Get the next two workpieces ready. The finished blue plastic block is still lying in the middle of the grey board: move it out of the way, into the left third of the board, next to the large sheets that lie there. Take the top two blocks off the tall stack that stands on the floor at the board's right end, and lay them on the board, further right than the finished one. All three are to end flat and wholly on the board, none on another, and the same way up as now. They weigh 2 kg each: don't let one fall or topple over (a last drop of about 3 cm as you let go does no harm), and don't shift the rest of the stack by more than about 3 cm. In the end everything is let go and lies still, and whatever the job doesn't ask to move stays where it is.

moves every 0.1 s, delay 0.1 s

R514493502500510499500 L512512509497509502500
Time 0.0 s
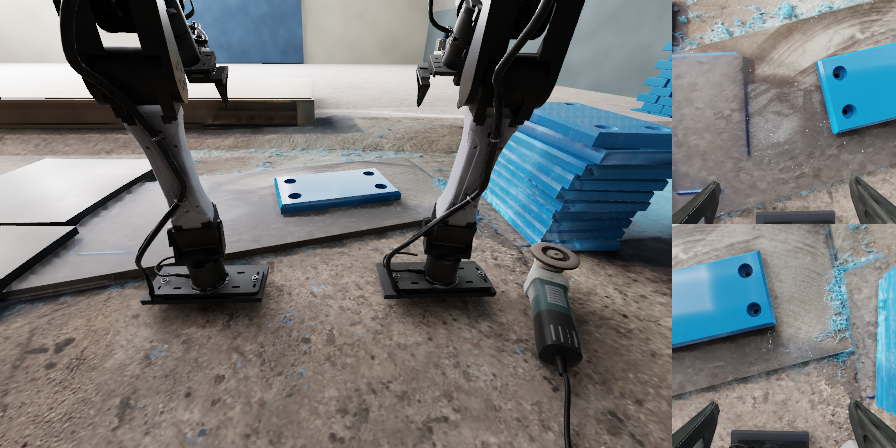C533 R562532426497590544600502503092 L427532422501589545600497504092

R527485504499520498500 L524524518494519505500
R539478505500529497493 L533533525492526507500
R545476505501533496493 L533536526492528508500
R547476503503535495493 L532534526492529509500
R548476502506535495500 L532533525493530509500
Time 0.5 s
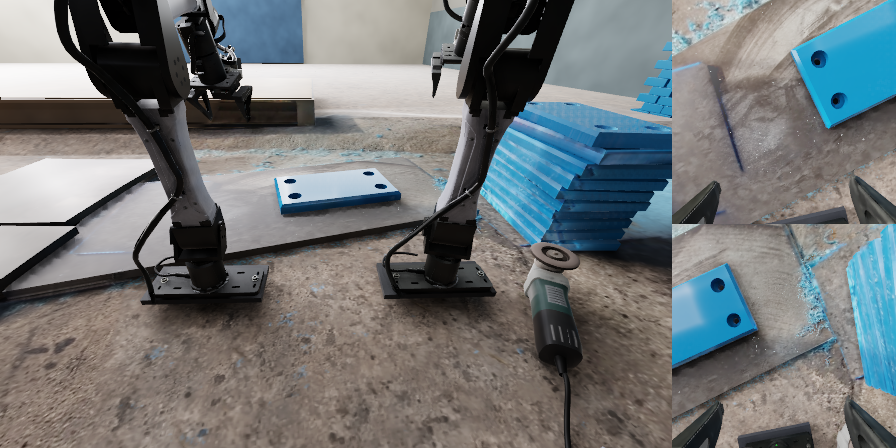C533 R574525428512590542597499475084 L440544431508594533597500475092

R548477499507536494494 L533534526493531509500
R548478496508536494495 L533533526493531509500
R548481494507536494494 L533533527493531509500
R549484492507536494500 L533528531495531509500
R548487490506536494495 L533524532498532508500
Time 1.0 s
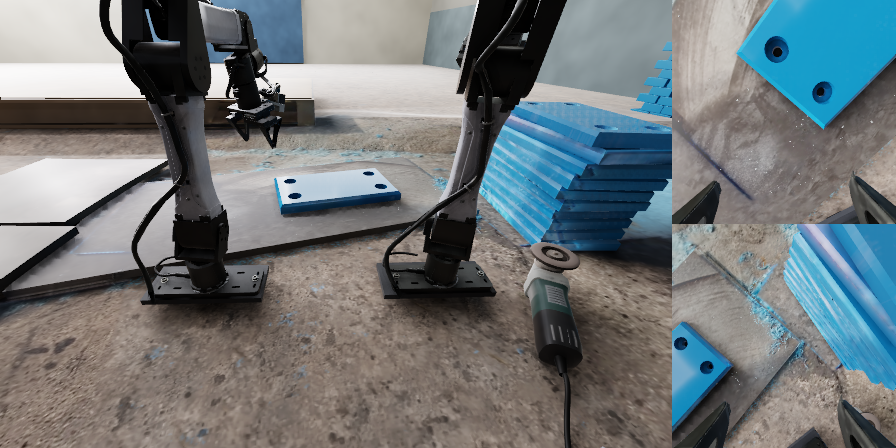C533 R591517429536585539577496437074 L454561440509599513579501439092

R548489488506536494500 L532523532498532507500
R547491486506536493494 L528524528497532507500
R547493484506536493500 L525526525496532507500
R546493483506535492494 L519527519496529506500
R545493482507535492500 L515528515497527505500
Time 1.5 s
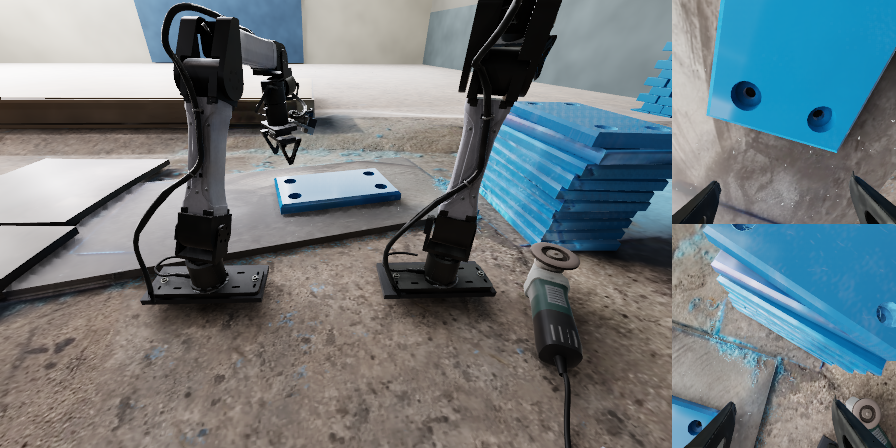C533 R608516425555580524545496411065 L465575449504600502550500413092

R544493481507535491495 L509528511498523505500
R543493480508535490500 L506528509498521504500
R542493479508535490495 L504518508500515502500
R541492478509535489500 L503510504500510502500
R529493483507525491500 L502504502500506501500
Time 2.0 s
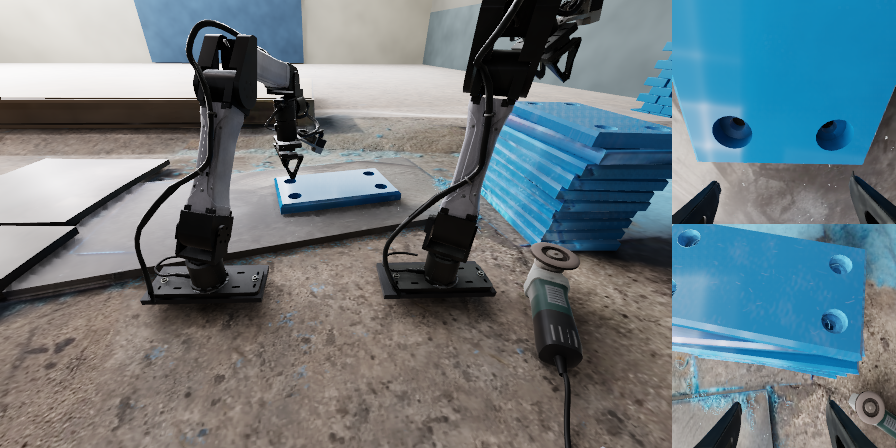C533 R623516419568573504505500400057 L467584451500600497531498405092

R517494487504516493500 L502503502500504501500
R509493492503509495500 L503503502500503500500
R507494494502506496500 L503503502
R506495495501505497500 L503503502
R506495495501504497500 L503503502
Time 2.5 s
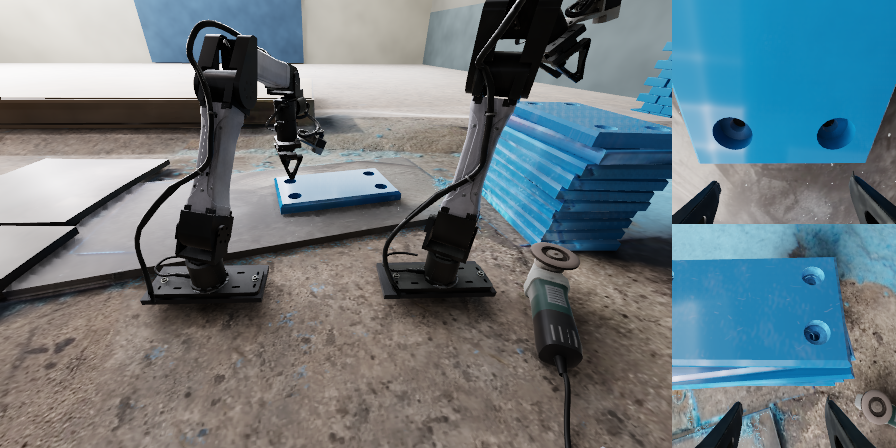C533 R626515417571571499495503400057 L467584451499600497529498404092

R506496495501504497500 L503503502
R505496495501504497500 L503502502
R505496495500504498500 L502501502
R505496495500503498500 L502499502
R505496496500503498500 L501499502
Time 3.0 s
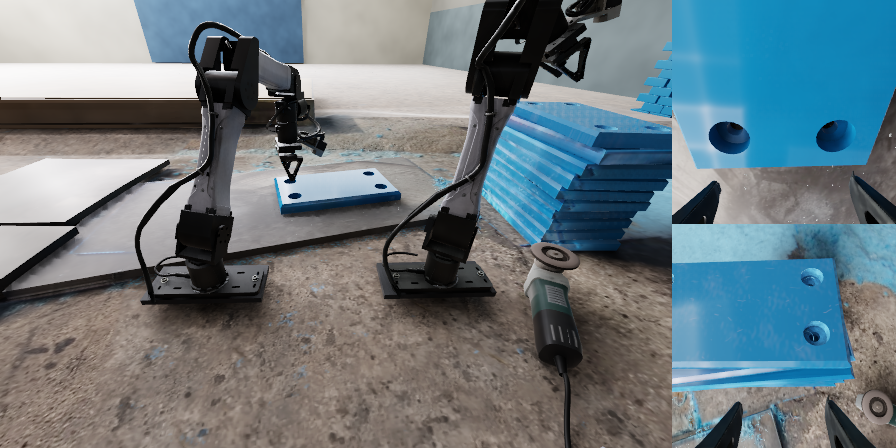C533 R626515417571571498494504400057 L467586451499600496528497404092

R505497496500503498500 L501498502
R505497496500503498500 L501498502
R505497495500503498500 L501499502
R505497495500503498500 L501499502
R505497495500503498500 L501498502
R505497495500503498500 L501498502
R505497495500503498500 L501498502
R504497496500503498500 L501499502
R503498498 L501498502
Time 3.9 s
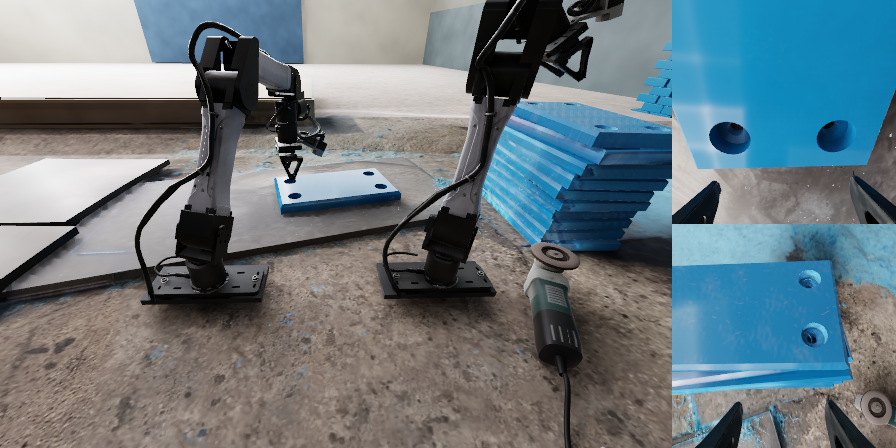C533 R627514416571570497493504400057 L467586451499600496528497404092

R502499499 L501498502
L501498502
L501498502
L501498502
L501499502
R508509491500500504500 L502508502
R516518482500499508500 L502517501501499500500
R514521482499498510500 L501520497
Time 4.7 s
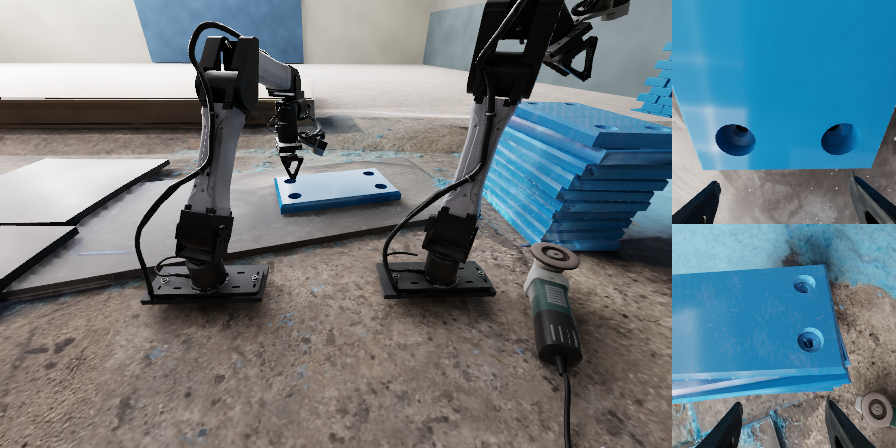C533 R632517413570571494487504401057 L468587453500600500528500404092

R509519481499494511500 L499523492497498501500
R508518481501493512500 L498524494498497501500
R506516482501493511500 L498521494498497501500
R507518483501492511500 L498520493497498501500
R508520483501491512500 L498519494497498501500
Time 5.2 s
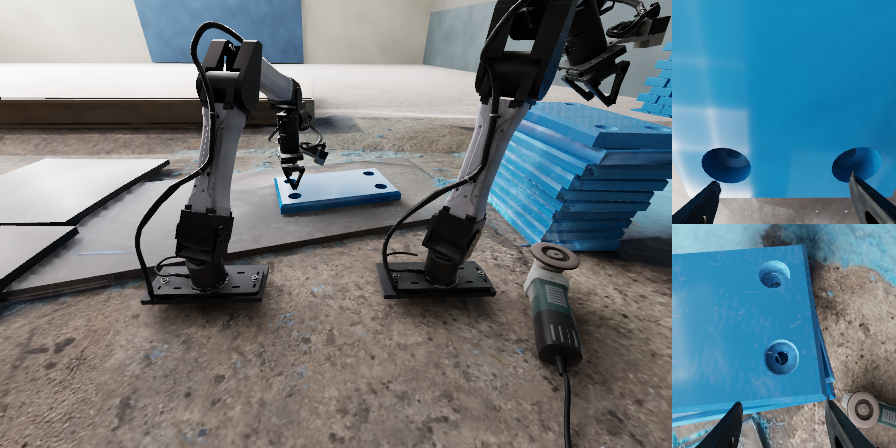C533 R639526404559580491486500401057 L468594453500600500528500404092

R506516485501492510500 L498517494497498501500
R507517489502492510500 L498518494498498501500
R508520493502492509500 L498518495498498501500
R506518496501493508500 L498515494498498501500
R505522501501493507500 L498511493497498501500
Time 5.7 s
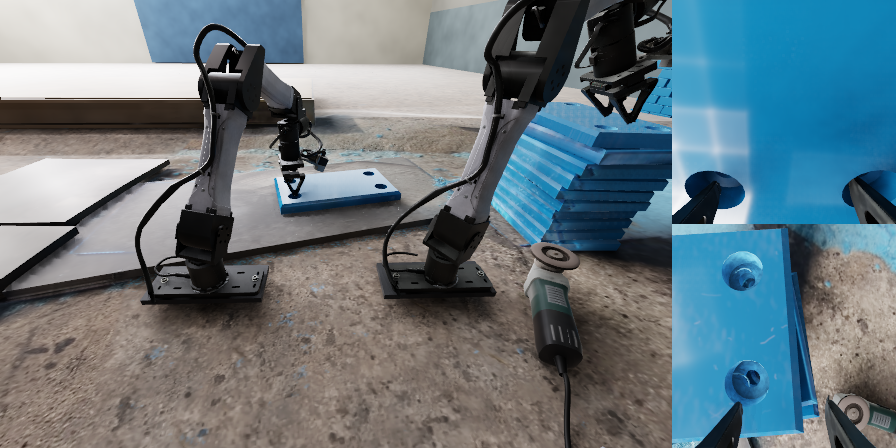C533 R645532395551586493487499401057 L468600453500600500527500404092

R505523505501493505500 L498507494498498501500
R503521504500494505500 L498505494498498501500
R501518504500495504500 L498505494498498501500
R502515505501496503500 L498505495498498501500
R502516504501496503500 L498505495498498501500
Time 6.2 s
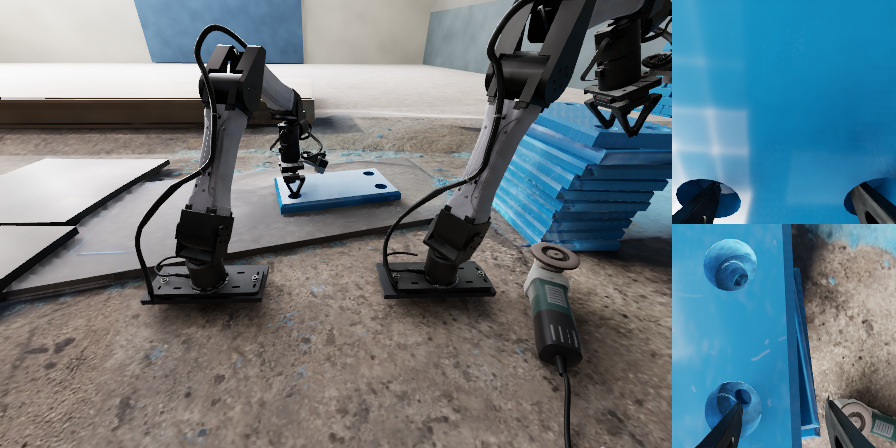C533 R648538395549587494490499401057 L468600452500600500527500404092

R501514503501496503500 L498505495498498501500
R500513503500496503500 L498505495498498501500
R499512504500496502500 L498505495498498501500
R500513504501496502500 L498504495
R499514503500496503500 L498503496
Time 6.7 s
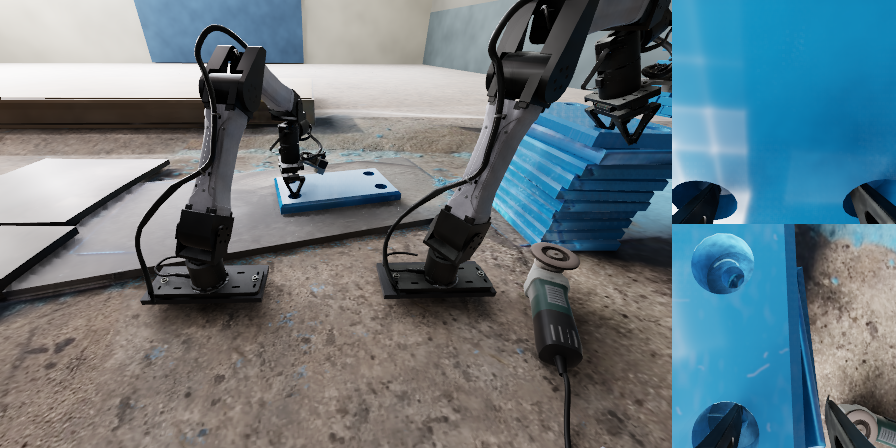C533 R650541395549587495490499401057 L468601452499600498528499404092

R498514503500496503460 L499501498499499500460
R498513503499496503460 L499501499500499500460
R497513498497498504463 L500500500500499500473
R497514500498497504468 L499500500500499500472
R497514500498497504467 L499500500500499500472
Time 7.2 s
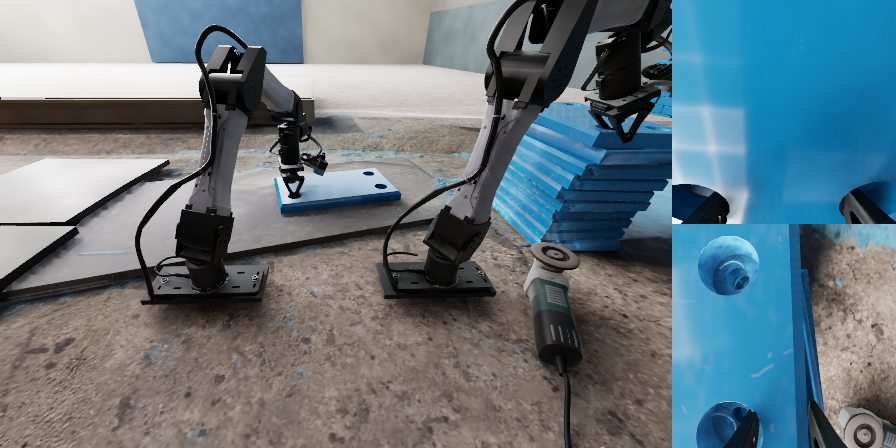C533 R650541396550587497491502400033 L468601451499600498529498404075

R497514500498497504467
R497514500498497504490
R497514500498497504490
R497514500498497504490
R497514500498497504490
R497514500498497504490
R497514500498497504490
R497514500498497504490
R497514500498497504490
R494503501498493504490 L493490495500497500490
R490493503498488504490 L486481489500494500490
R488493504499484504490 L476479480500489500490
R487493506500482503490 L466477475501485500490
R487493506500483502490 L465477478501485500490
R485494506500480502490 L460477479502483500490
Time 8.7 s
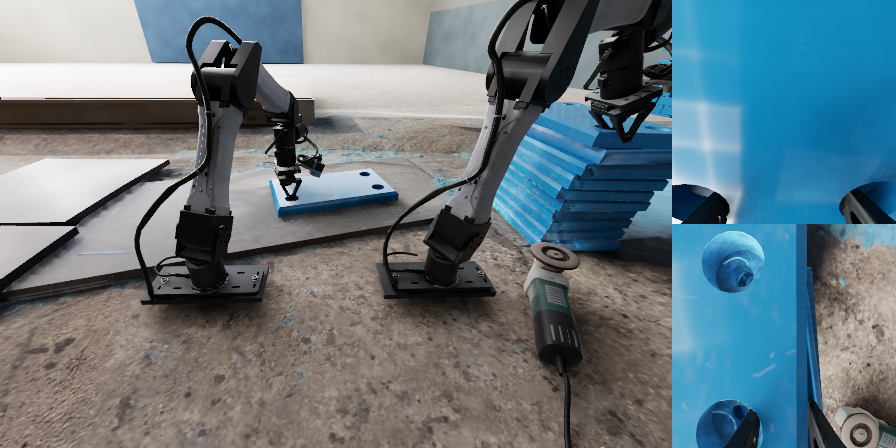C533 R650541396548588499495501400032 L463601444498600496535497406075

R482494507500477502490 L459477479503480499490
R479495507500476502490 L461477480503480499490
R477495509500474502490 L460476480504478499490
R475495511500473502490 L460476480505476499490
R474495513500473502490 L464476482505477499490
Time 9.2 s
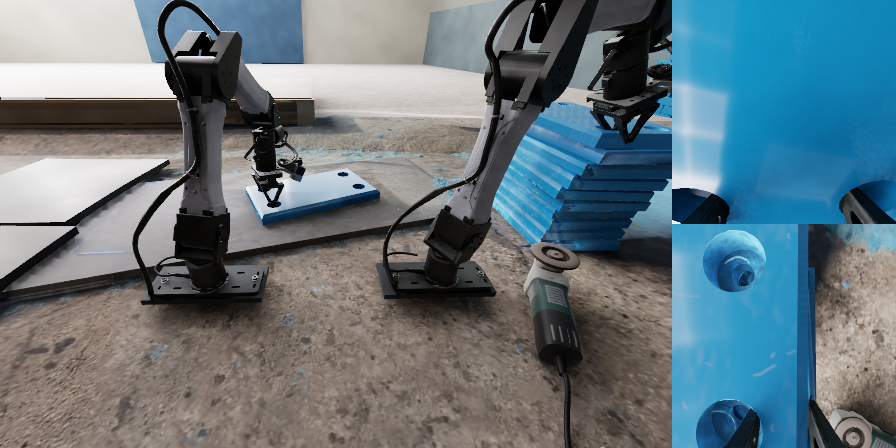C533 R649541394548588502503501400032 L449601434498600493550495414075

R473496514501471503490 L463476482506476499490
R472496516501469503490 L462475483507475499490
R471496517501469503490 L466475486507478499490
R470496519502468503490 L464475486507477499490
R469496522502466503490 L464475485508476500490
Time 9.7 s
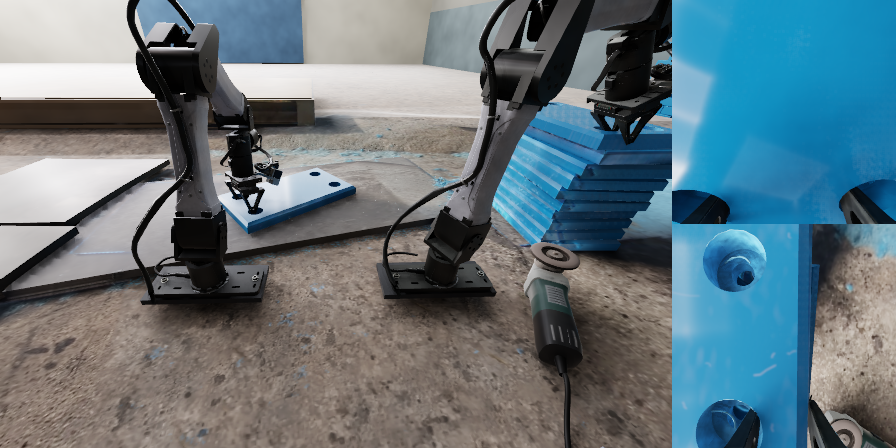C533 R648541393547588506511501401032 L436601424499600491568494427075

R469496523502467503490 L468475487509478500490
R468496525503465503490 L467476487509477500490
R466496527504463502490 L465476488509476500490
R466496528504463502490 L468476491509479501490
R467496528504466503490 L466476490509478501490
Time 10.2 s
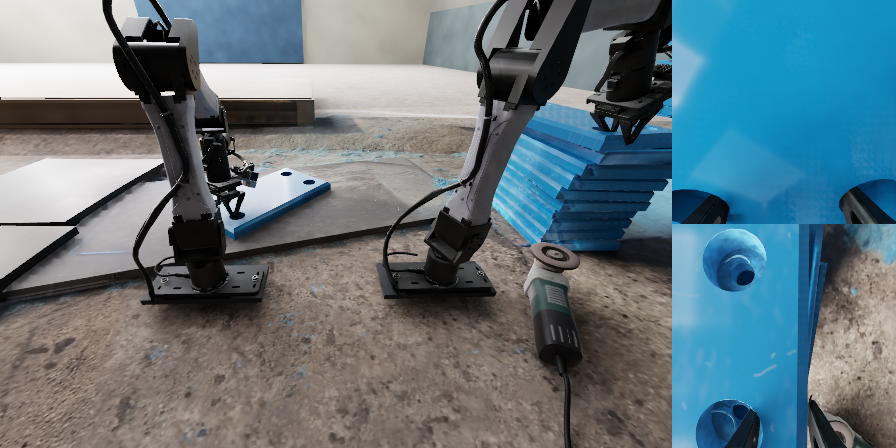C533 R646541392547588511521500402032 L424600414500600491583494444075

R470496528504470503490 L464477488508477502490
R471496527504472503490 L468477490508479502490
R478496523504478501490 L465478488508478502490
R484496519504483500490 L462479487508477502490
R485496517503485500490 L466479490508479503490
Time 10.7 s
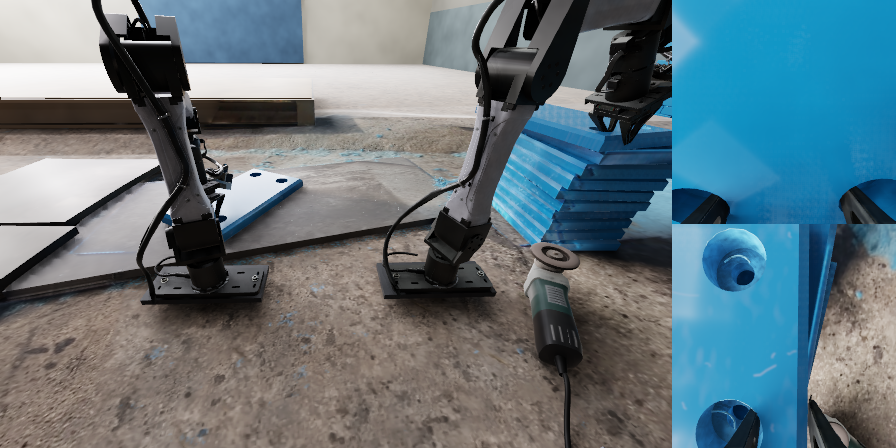C533 R646541393546588512525500403032 L412600406502600491592494462075

R490497514503490499490 L464479489508478503490
R496497510503495498490 L462479488508478504490
R498497508503496498490 L465478491508480504490
R497497509503496498490 L462478489507478504490
R497497509502496498490 L458478490507477505490
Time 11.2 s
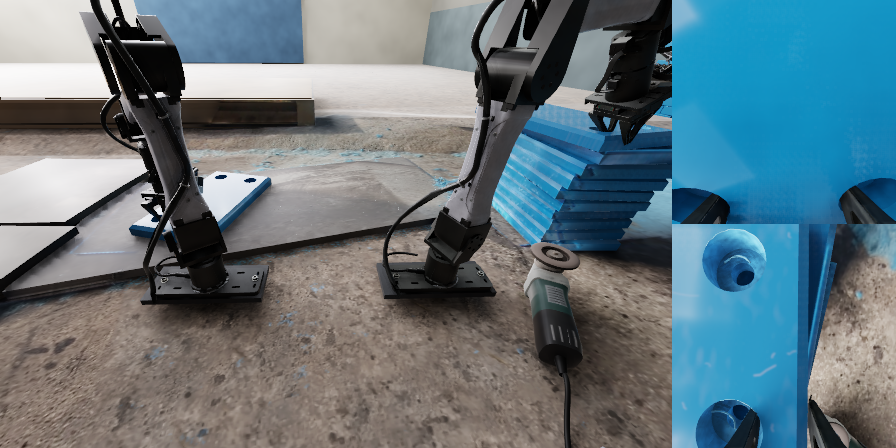C533 R646541393546588512525500403032 L401600398504600492598494483075

R497497509503495498490 L462478495507480505490
R497497509503495498490 L459478496507479506490
R496497509503495498490 L458478499507479506490
R496497510503495498490 L456478500507480506490
R496497510503495499490 L463477504507483507490
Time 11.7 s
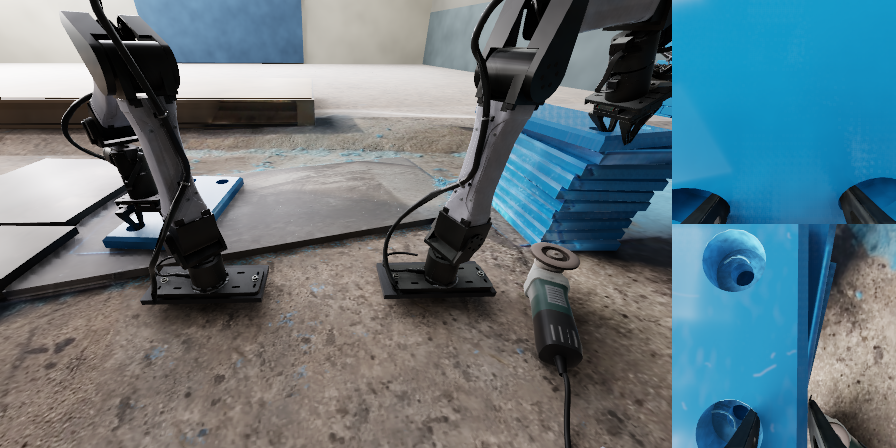C533 R646541393547588512525500403032 L391600391506600492600494502075

R497497509503495499490 L466477505507484507490
R497497509503495498490 L468477506506485507490
R497497510502495498490 L466477506506485507490
R496497510502495499490 L466477505506485507490
R497497509503495499490 L468476504507485507490
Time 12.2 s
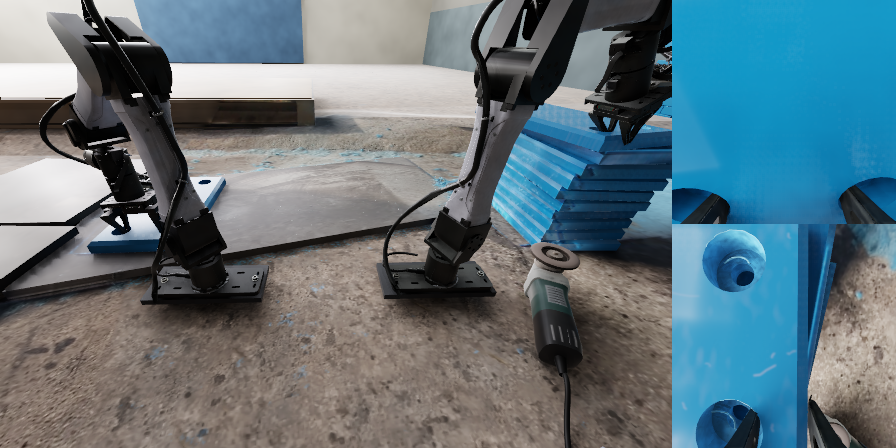C533 R646541393547588512525500403032 L386601390507599493599494511075

R497497509503495498490 L470476504506486507490
R497497510503495498490 L471476504506486507490
R496497510502495499490 L471477505506486508490
R496497510502495499490 L472477505506487508490
R497497509503495498490 L474477506506488508490
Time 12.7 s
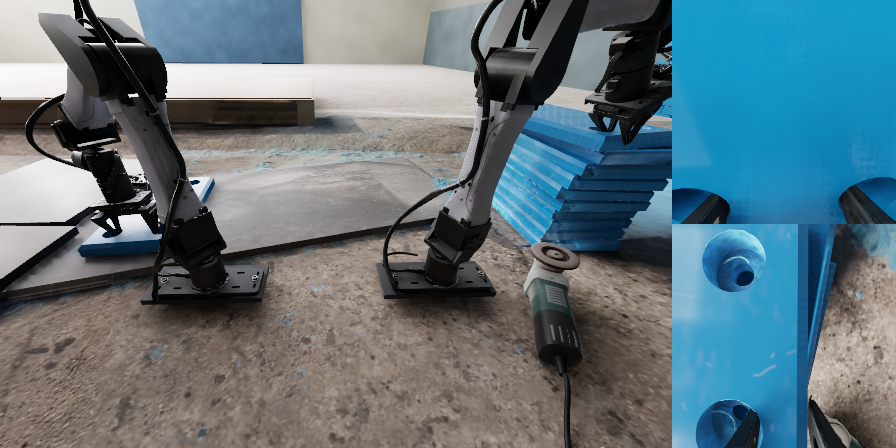C533 R646541393547588512525500403032 L383601388508599493598494517075

R497497509503495499490 L475476507506489508490
R497497509503495499490 L476476507506490508490
R497497510502495498490 L476476507506490508490
R496497510502495498490 L476476507506490508490
R497497509502495499490 L476476507506490508490
R497497509503495499490 L476476507506490508490
R497497509503495499490 L478478508506491508490
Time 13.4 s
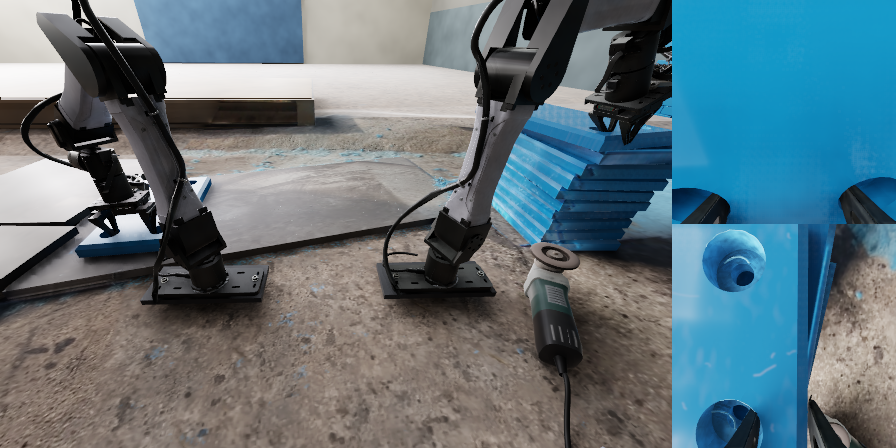C533 R646541393547588512525500403032 L382599388507600494598494520075

R497497510503495499490 L482482509506493507490
R497497510502495498490 L486484509505496506490
R497497510502495498490 L488484508504498506490
R497497509502495499490 L488484508504498506490
R497497509503495499490 L487484509504498506490
R497497509503495498490 L487484509504498506490
R497497510503495499490 L487484509504498506490
R496497510502495499490 L487484509505498506490
R496497510502495498490 L487484509505498506490
R497497509502495498490 L487484509504498506490
R497497509503495499490 L487484509504498506490
R497497509503495499490 L487484509504498506490
R497497510503495499490 L487484509505498506490
R497497510502495498490 L487484509505498506490
R497497510502495498490 L487484509504498506490
R497497509502495499490 L487485509504498506490
R497497509502495499490 L487484509505498506490
R497497509503495499537 L490484511505502506490
R497497509503495498537 L492485512505505506490
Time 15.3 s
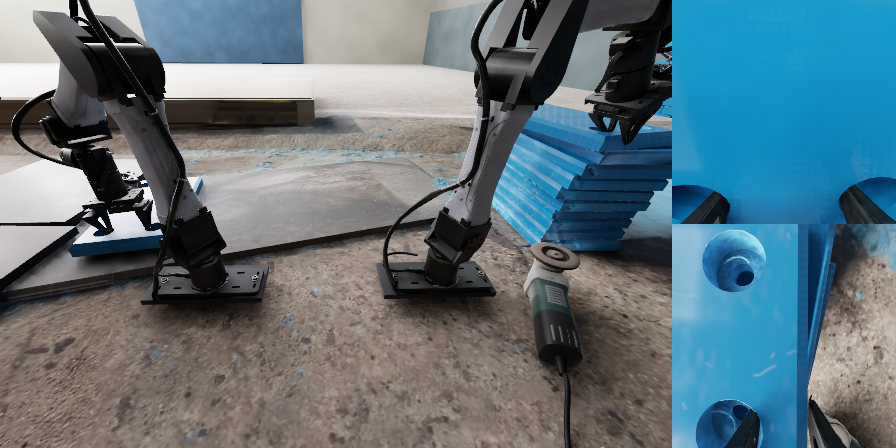C533 R646541393547587512524500403039 L380599388507600495597495524075

R496496510502495499528 L494485514505509506490
R495496509502495499500 L498485515504512505490
R490482508503496499500 L500490512504511505490
R484470506504496499500 L502497509504510505490
R478464512511500496500 L505502506504510505490
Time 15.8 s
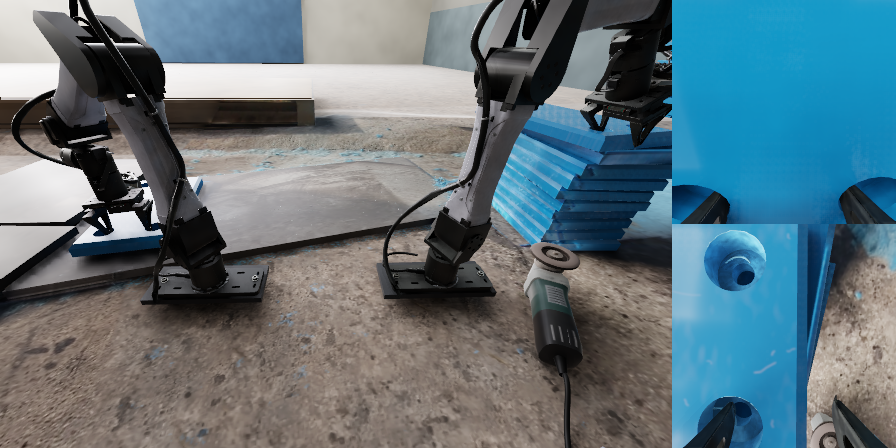C533 R644538392546588512525500403068 L380599388506600495597495524075

R474467519517504493500 L507506503504510505490
R465473526526509492500 L506500503503510504505
R459478530532513491500 L505498503502510504500
R456485531536516493500 L504498503500511503518
R456490530537518495500 L504498503500511503518
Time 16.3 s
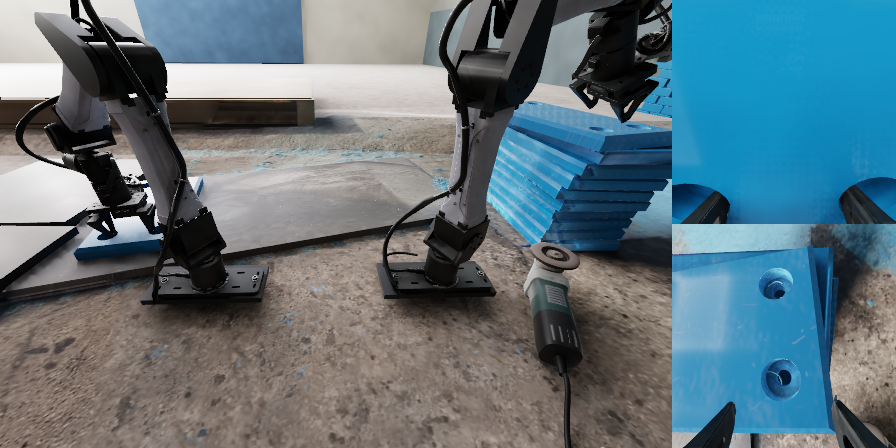C533 R635527400563572529515525404068 L381601388504600499597496525081

R459495528537519496500 L505485503500511502510
R463498524537521496500 L507473502500511501500
R468503521536522496500 L506459507505513502500
R472508519536523496500 L503452512510514503500
R475511517535524496500 L508449518518518503500
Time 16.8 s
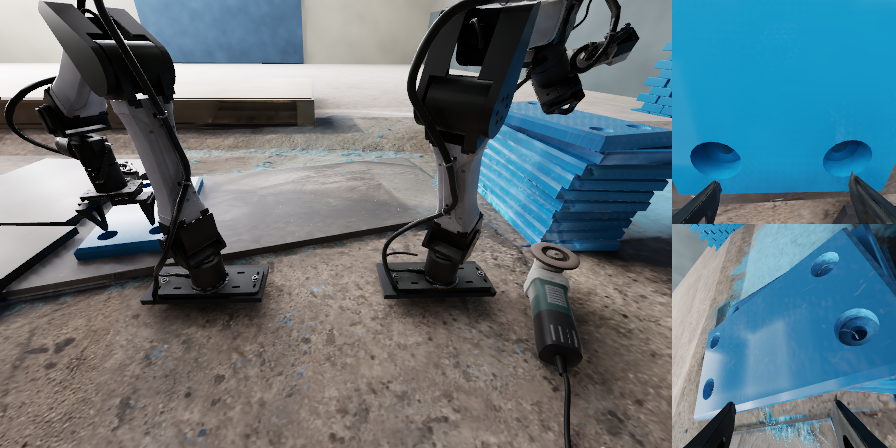C533 R621525414578545544503568426068 L382589389501600502597498524091

R477513515535525496500 L512449522525521502500
R479512512535526495500 L515447525530523502500
R479511510534526495500 L517445528533524502500
R488510500522520497500 L518445531534525502500
R495511493509514500500 L519444532535526502500
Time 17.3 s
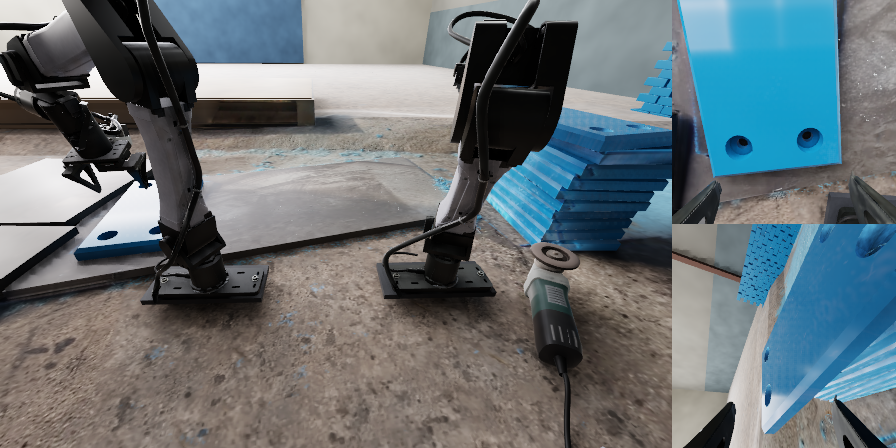C533 R612528425591519537495593465068 L385567394502594535599494511091

R499505490503508500500 L520442532536526503500
R497503496502502500500 L520441532537526505500
R495504500 L516458526528521506500
R495504502 L512475519519517506500
R495504502 L510489512511513505500
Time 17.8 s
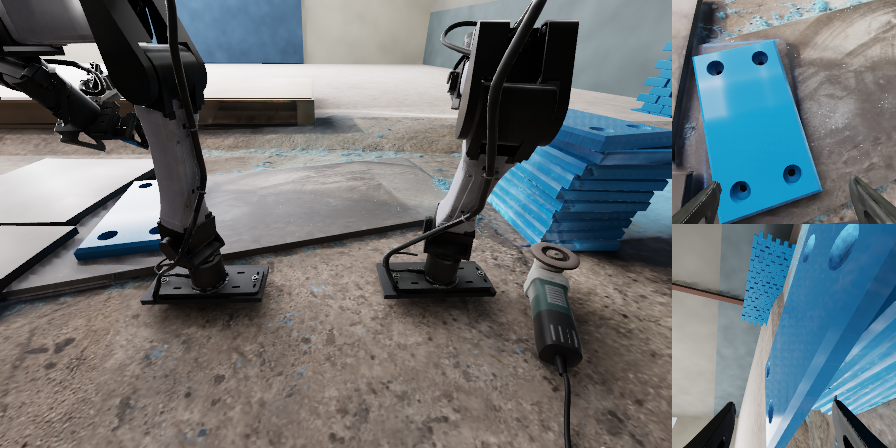C533 R613528422594517529492595469068 L388549402509576564600494494091

R494504502 L508494508507511504500
R494505503 L507496506505510504500
R494504502 L506497506504509505500
R494504503 L505498506504509505500
R494504503 L505498505503509505500
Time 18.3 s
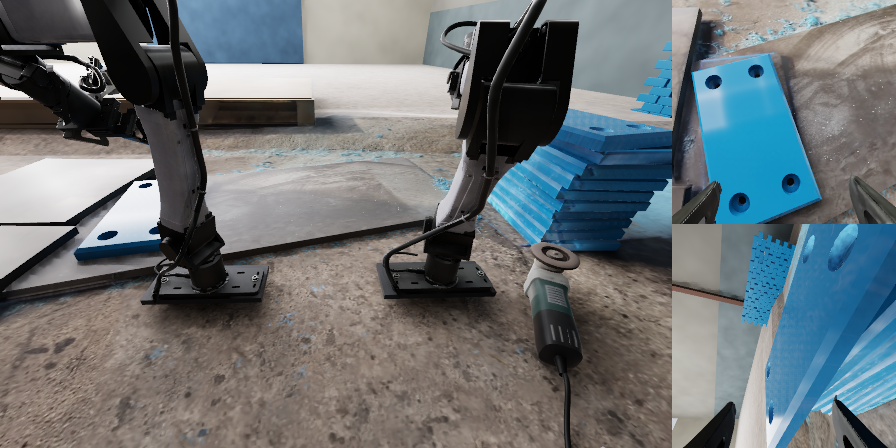C533 R613528422594517529492595469068 L389548403510574566599494492091

R494504503499497500500 L505498505503509505500
R494504503499497500500 L505498505503509505500
R494505503499497500500 L505499505503509505500
R494505503499497500500 L505499505503509505500
R494505503499497500500 L505499505503508504500
R494505503499497500500 L505499505503507503500
R494505503499497500500 L504499504502507503500
R495503502 L504500504502507503500
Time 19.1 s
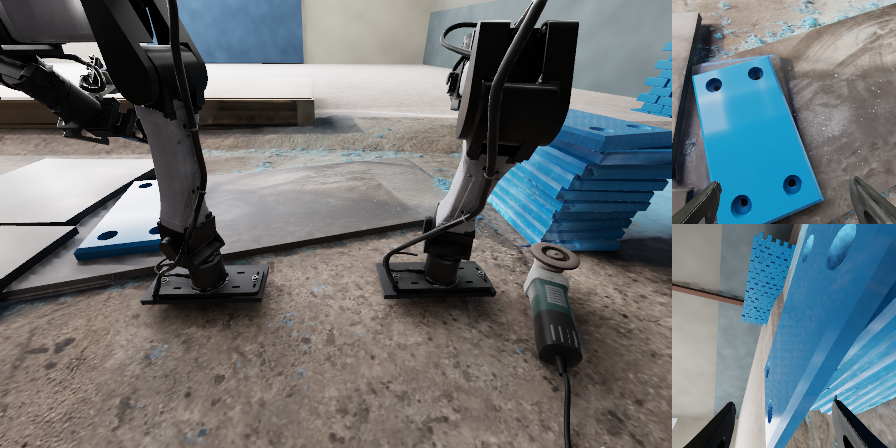C533 R612529422594517530492595468068 L389548403511574567599495490091

R497500501 L504500504502507504500
R498499501 L504500504502507504500
R498498500 L504500504502507503500
R498499500 L504500504502507503500
R499499500 L504500504502507504500
R499499500 L504500504502506503500
L504500504502506503500
L504500504502506503500
R498499500 L504500504502506503500
R500508509506503498500 L504500504502507503500
R501518517512507496500 L504500504502506503500
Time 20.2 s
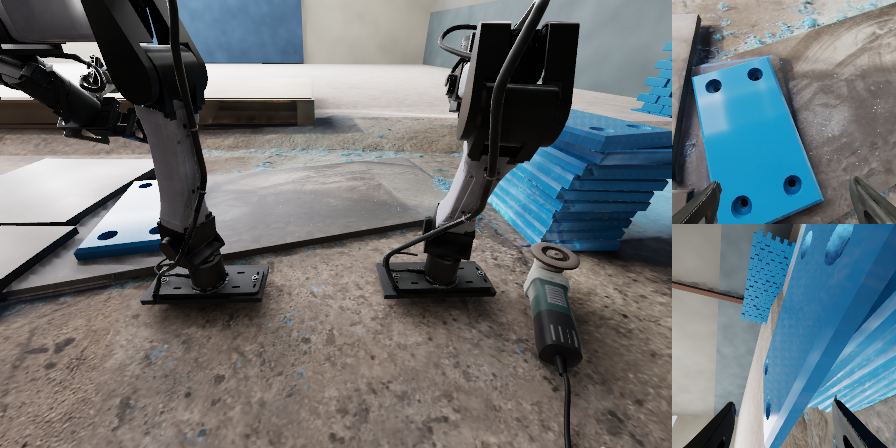C533 R611528423594514531494596474068 L389547403511573567599496489091

R503532521513510496500 L503501503501505502500
R505539519512512497500 L502501502501503501500
R513532514510512498500 L502501502501503501500
R521527511507511498500 L502501502501503501500
R531518508504508499500 L502502502501503501500
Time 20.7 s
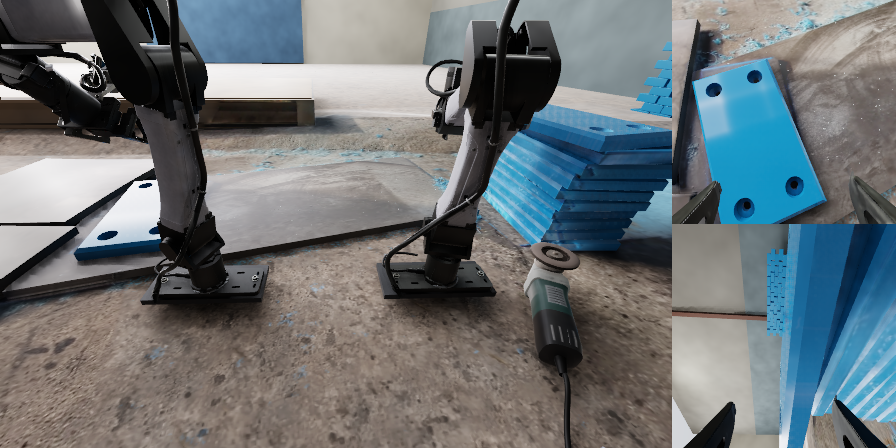C533 R614537433597501522499600498068 L389547403511573568599497487091

R536514504500506500500 L502502502500503501500
R534506504 L502502502500503501500
R529497509 L502502502
R525495511 L502502502
R522495511 L502502502
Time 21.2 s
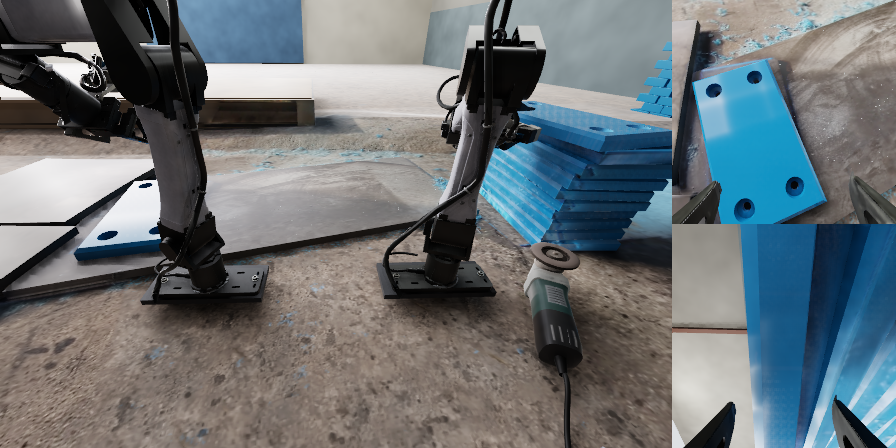C533 R626542433599502515499600497068 L390547403511573568599497487091

R519496510 L502502502
R515496508502498499500 L502502502
R513496508 L502502502
R514496507 L502502502
R515496507 L501502501
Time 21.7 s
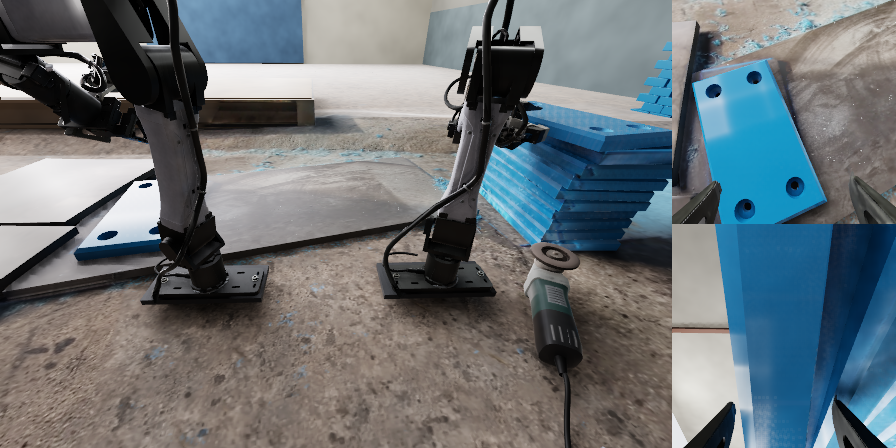C533 R630543434599501516499600498068 L390547404511573568599498486091

R515496507 L501502500
R514496507
R511496506500499500460
R509496505501499500460
R507496505500499500460
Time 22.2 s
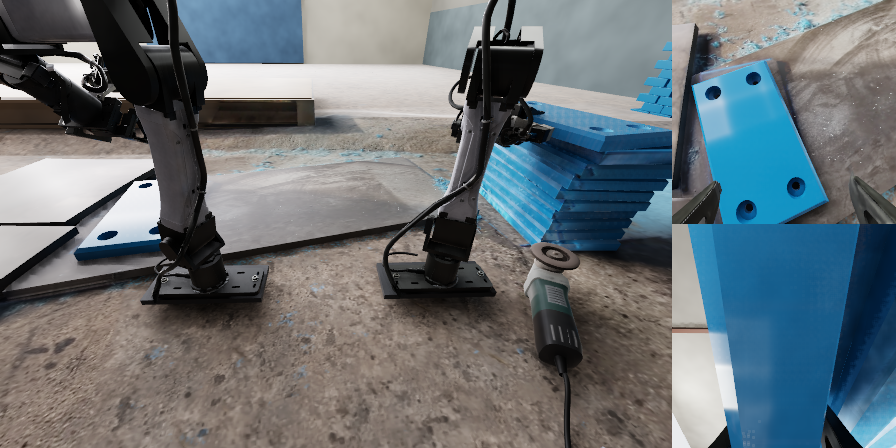C533 R632541435599500516499600500030 L390547404512573568599499485091

R507501504499499500470
R507501504499499500470
R507501504499499500470
R507501504
R507501504
R507501504
R507501504
R506501504
R506501504
R506501504
R506501504
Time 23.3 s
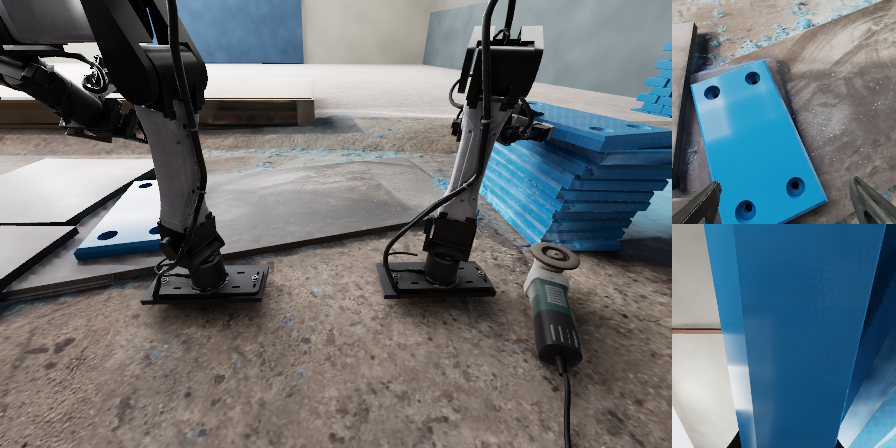C533 R632541435599500516499600500030 L390548404512573567599498485091

R503484501505500498490
R499466499510500495490
R498447496515500493490
R497429493521500490490
R495409490526499487490
R492389486530499484490
R490373483532498482490
R488357480534498480490
R482349482534496480490
R476342481536495480490
R464342486538492482490
R454342491541489483490
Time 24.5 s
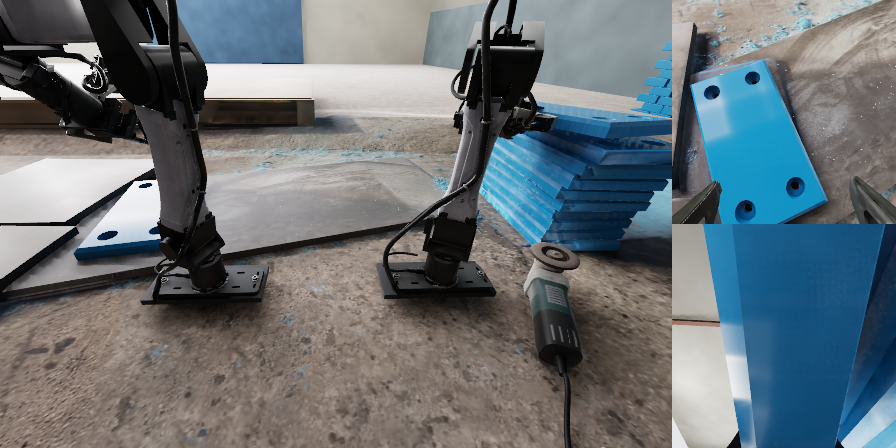C533 R632537438598502520499600493030 L390548404512573567599498485091

R440348499543485484490
R433353505544482486490
R429360504543480488490
R429364501542480491490
R431366495542481493490
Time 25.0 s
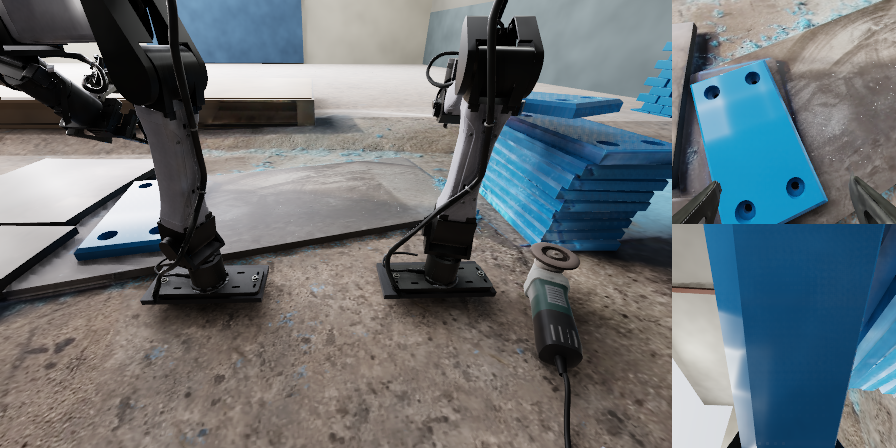C533 R609532455590501544501600495030 L390548404512573567599498485091

R433366491543482496490
R435365486544483498490
R437365483544483501490
R438365480544482503490
R438364479544482505490
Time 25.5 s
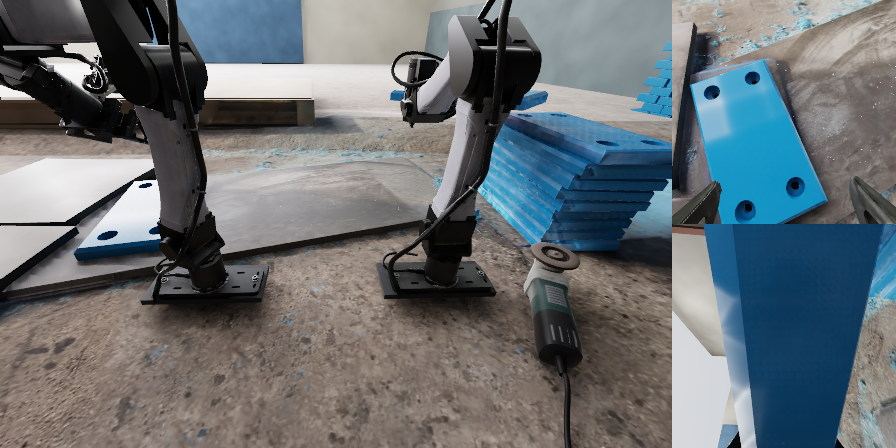C533 R580532467574502568503600494030 L390548404512573567599498485091

R438362477543480507490
R438361476543479509490
R440358475544477511490
R441355475544475513490
R443355477543472514490
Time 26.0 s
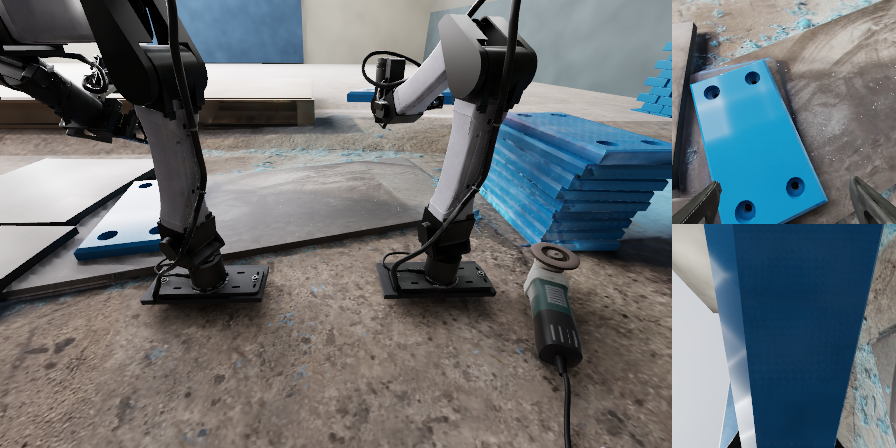C533 R551533471549502587505600495030 L390548404512573567599498485091

R445356478542471516490
R446360480540469517490
R446363483539468517490
R446366484537466517490
R444369486535465516490
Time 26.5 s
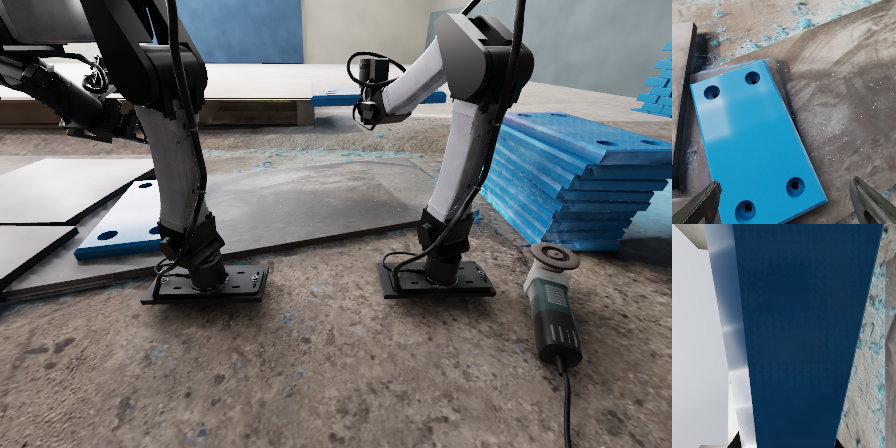C533 R527536475512507599504600492030 L390548404512573567599498485091

R441372485534464515490
R438372485534463514490
R436367481534462514490
R434361478536461514490
R434354475537460514490
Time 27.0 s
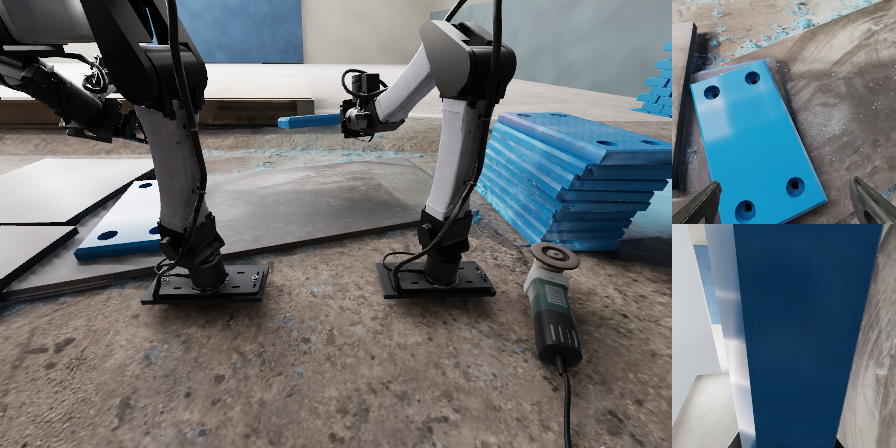C533 R505553474469525592510597478030 L390548404512573567599498485091

R433348474539460514490
R434346473541459513490
R434347472542458513490
R436352469541456513490
R436359465540454513490
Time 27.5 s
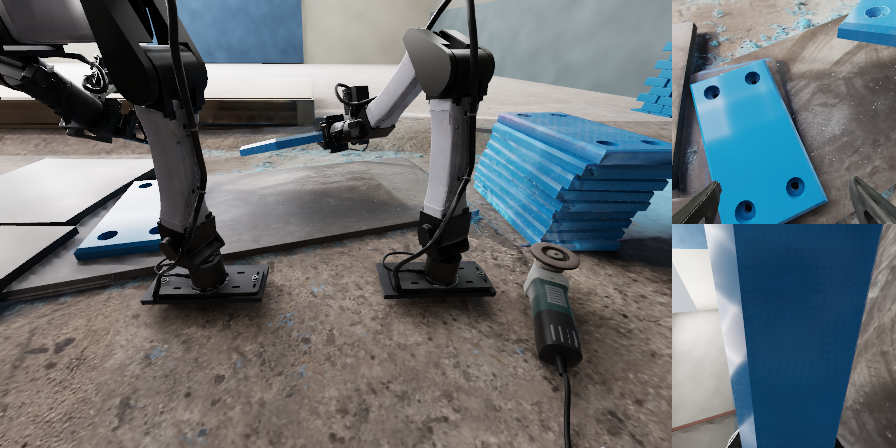C533 R484564467433534566521594473030 L390548404512573567599498485091

R438368461539452513490
R440375457538449513490
R444381452536446515490
R447384449535444517490
R453385450535445521490
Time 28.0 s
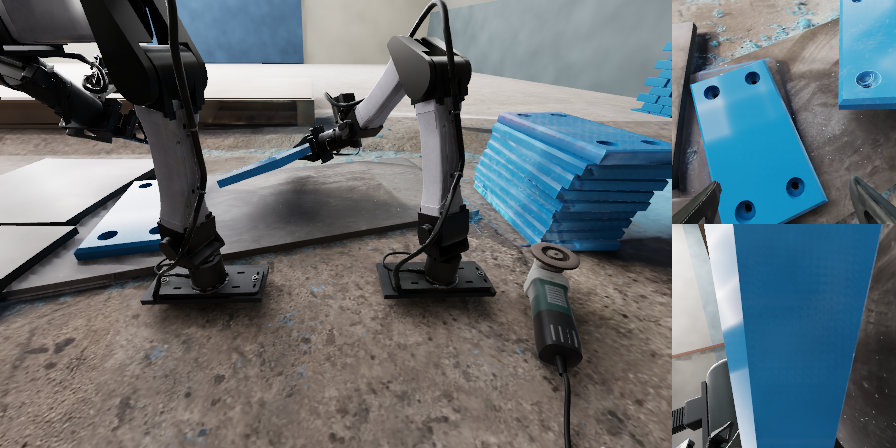C533 R470574456414543526538590477030 L390548404512573567599498485091

R458386452534446525490
R464390460533452529490
R469398465529457530490
R473409471524464529490
R476416477521470529490
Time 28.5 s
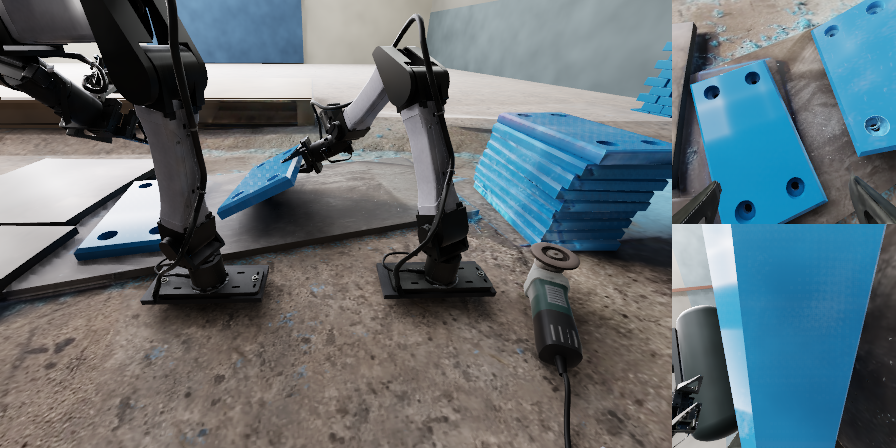C533 R464581449410544501544590496030 L390548404512573567599498485091

R477421480517475528490
R478427480512477526490
R480421478510478525490
R482418477509478524490
R482417477509479524490
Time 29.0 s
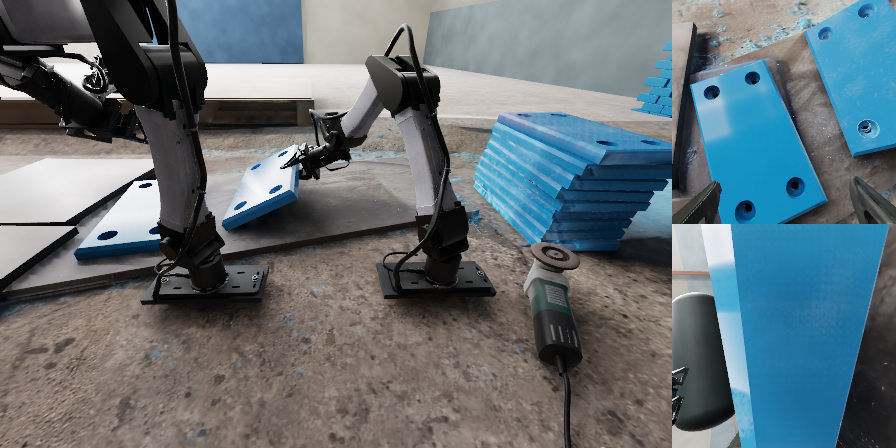C533 R462585450409542500542591503030 L390548404512573567599498485091

R482417477509479524490
R482417477509479523490
R483416476509479523490
R483416477509479523490
R483416477509479523490
R481416470509476523490
R479416464508473523490
R479426467507475522490
